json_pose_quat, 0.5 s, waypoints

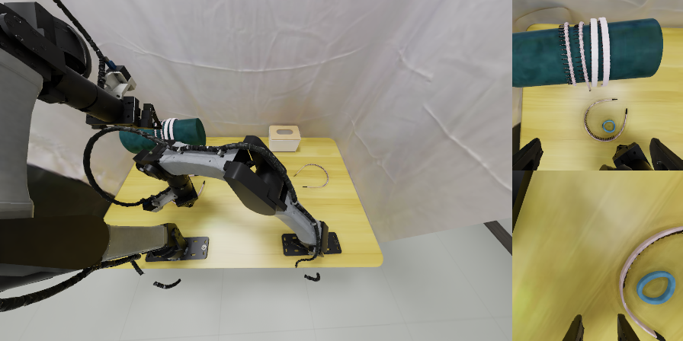R 149 208 61, -9 13 -99, 86 51 -1, 30. L 280 280 299, 47 2 -88, 1 -100 -1, 93. Camera -58 -28 569, 55 -3 -83, -4 -100 1
{"right": {"position": [0.149, 0.208, 0.061], "rotation": [0.073, -0.496, -0.865, -0.035], "gripper": 0.030}, "left": {"position": [0.280, 0.280, 0.299], "rotation": [0.008, -0.970, -0.003, -0.242], "gripper": 0.093}}

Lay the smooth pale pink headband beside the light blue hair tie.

{"right": {"position": [0.167, 0.226, 0.025], "rotation": [0.075, -0.507, -0.858, -0.035], "gripper": 0.025}}
